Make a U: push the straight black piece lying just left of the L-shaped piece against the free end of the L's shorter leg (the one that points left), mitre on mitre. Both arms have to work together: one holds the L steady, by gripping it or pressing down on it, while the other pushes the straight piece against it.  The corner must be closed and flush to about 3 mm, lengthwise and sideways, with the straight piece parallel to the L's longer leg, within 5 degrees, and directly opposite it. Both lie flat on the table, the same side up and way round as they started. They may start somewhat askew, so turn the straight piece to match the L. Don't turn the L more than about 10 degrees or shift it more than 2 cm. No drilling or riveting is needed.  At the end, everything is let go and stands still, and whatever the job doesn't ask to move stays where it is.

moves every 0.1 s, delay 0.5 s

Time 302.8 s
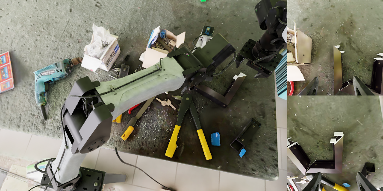C568 R570652329496600500578503437060 L534652339521578559594500466060

R500508499499500501500 L501508501
R500515498 L502515502
R500527497497500500500 L504527504
R500536496496500500500 L505536506
R500538499 L505539508
R499537501498501500500 L505534510
R499530502 L504524509
R499525503 L504517509
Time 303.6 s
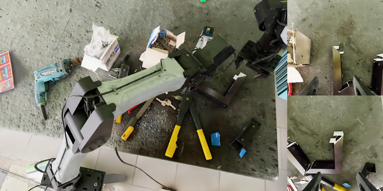C568 R570656328496600498578502437060 L535655339522578559594500466060

R500521501500500500500 L503513509
R500519500 L501513509
R500517500 L500513508
R500514498 L498509507
R500513498 L499506507
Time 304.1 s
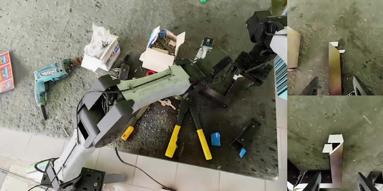C568 R570668327496600494577499436060 L538668341521578559594501466060

R500513498498500500500 L499505507
R500514497 L499507508
R500514497 L499507507
R500510498499500500484 L499505507499501500484
R500508498500500500484 L500502507500501500484
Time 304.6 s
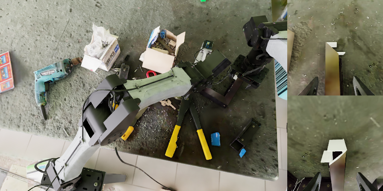C568 R570672328496600494577500436060 L539673342521578559594500466060

R500507497499500500492 L500499506500501499492
R500507496 L501497506
R500506496 L501497506
R500506496 L500497505
R500506496 L500497505
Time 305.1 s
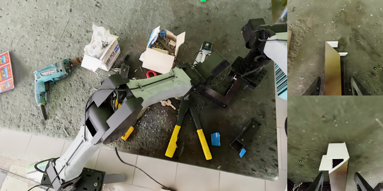C568 R570675328496600493577499436045 L538676343520578559594501466045

R500506496 L500497505
R500506496 L500497505
R500506496 L500497505
R500505497 L500498505
R500503498 L500497505
L500497505
L500498505
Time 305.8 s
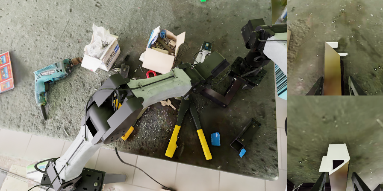C568 R570675327496600493577499436044 L539676343521578559594500466045

L500497505
L500497505
L499497505
L500498505
L500497505
L500497505
L499497505
L499498505
L499498505
L499498505
L499498504
L499498504
L500498503
L501498502
L501498502
L501498502
R500500500500500500460 L501498502499501500460
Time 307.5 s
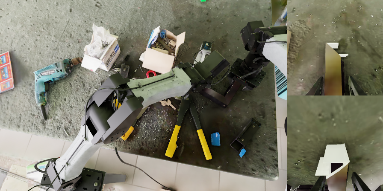C568 R570676327496600492577498436044 L538676344521578559594500467045

R500501500500500500460 L501498502499501500460
R500501500500500500478 L501498501500501500477
R500502500500500500478 L500500500499501501478
R500504500500500500478 L503497498500504500478
R501506500 L507493496502506499490
R501506500 L512495500502511499490
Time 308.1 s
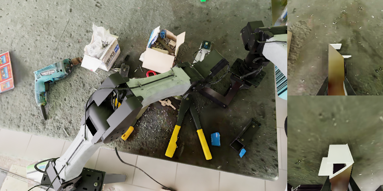C568 R570676327495600492577499436024 L539675345521578559594500466023

R501506500 L517497504502515499490
R500506500 L515496504501513499490
R501506500 L516497504501514499490
R500506500 L516496502501514498490
R501506500 L517496500501514498490
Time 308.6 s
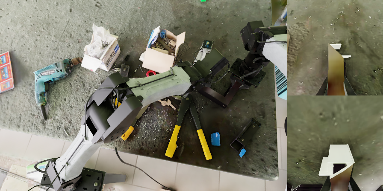C568 R569676327495600492577499436024 L540676344524578558593500462023

R501506500 L514496500501510498490
R500506500 L512496497501508498490
R500506500 L510495495500507499490
R501506500 L509495493500508499490
R501506500 L508495492500507499490
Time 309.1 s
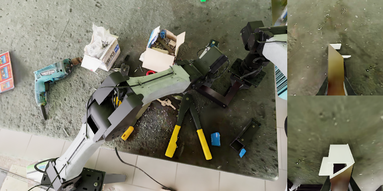C568 R569676327495600492577499436024 L544676345533578554585500447023

R501506500 L506495494500505499490
R501506500 L505496496500503499490
R501506500 L504496497
R501506500 L504496497
R501506500 L504496497
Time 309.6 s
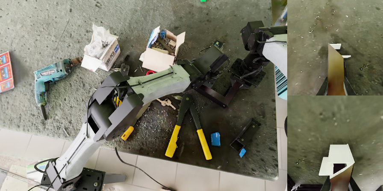C568 R569676327495600492577499436024 L546676344536578551581501441023

R501506500 L504495497
R501506500 L503496497
R501506500 L503496498
R501506500 L502496498
R501506500 L502496499
R501506500 L502496499
R501506500 L502496499
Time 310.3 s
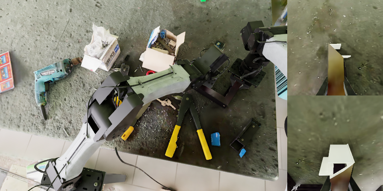C568 R569676327495600492577499436024 L546676344537578551580501440023

R501506500 L502496499
R501506500 L502496499
R501506500 L501496499
R501506500 L501496500
R501506500 L501496500
R501506500 L501496500
R501506500 L501496500
R501506500 L501496500
R501506500 L501496500
R501506500 L501496500
R501506500 L500496500
R501506500 L501496500
R501506500 L500496500
R501506500 L500496500
R501506500 L500496500
R501506500 L502498499500501499490
R501506500 L503500497
R501506500 L505502496499502498490
R501506500 L504502497
R501506500 L503503495
R501506500 L502504494499501500490
R501506500 L502505493499500501490
R501506500 L500500500500500500490
